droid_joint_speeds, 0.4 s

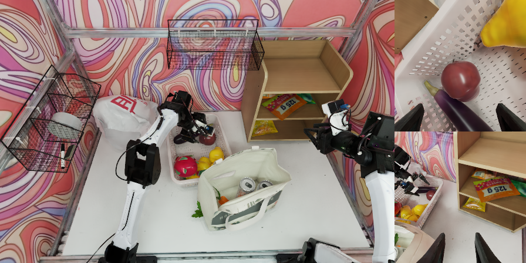R joints -18 63 72 -43 -38 -22, 322 -303 339, 82 38 -43, 42 -91 -1, 34. L joints -20 143 135 -58 27 97, 518 45 99, 20 -54 -82, -80 39 -46, 87. Camera -131 63 872, 65 0 -76, -1 -100 -1

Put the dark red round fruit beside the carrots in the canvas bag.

[0.00, 0.00, 0.00, 0.00, 0.00, 0.00, 0.62, -0.06, 0.15, 0.09, 0.08, -0.04, -0.02, 0.01]
